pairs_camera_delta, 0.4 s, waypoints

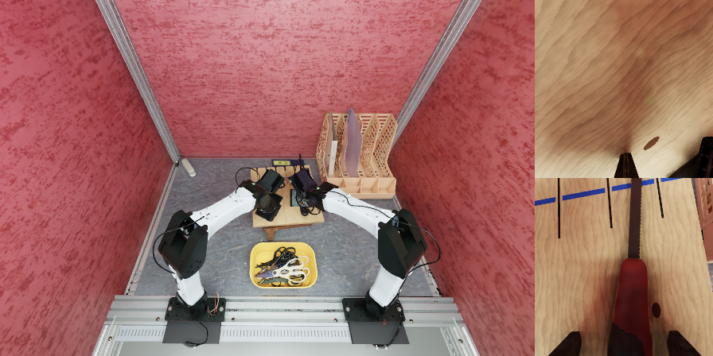R 144 82 903, -1 7 100, 100 0 1, 61. L 32 131 862, 32 37 88, 49 -85 18, 0. Camera 885, 0 -63 -77

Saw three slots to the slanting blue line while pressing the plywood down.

R: position x=+1 y=+3 z=+1 rotation rx=-0.6 ry=+0.4 rz=+0.0 grip=-40 | L: position x=-2 y=+9 z=+8 rotation rx=-1.3 ry=-0.8 rz=+0.7
